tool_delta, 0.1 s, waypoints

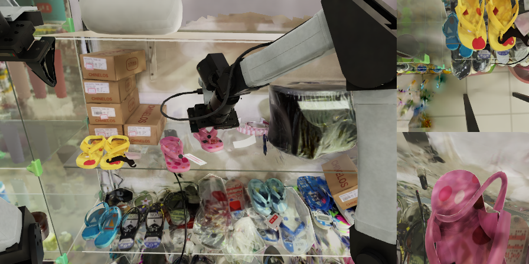R 33 281 674, -18 70 69, 96 -2 27, 85. L -306 98 441, 1 87 49, 100 -1 0, 98. Camera 336, 1 40 92, 100 -2 0

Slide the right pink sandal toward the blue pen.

R489499552500485502499
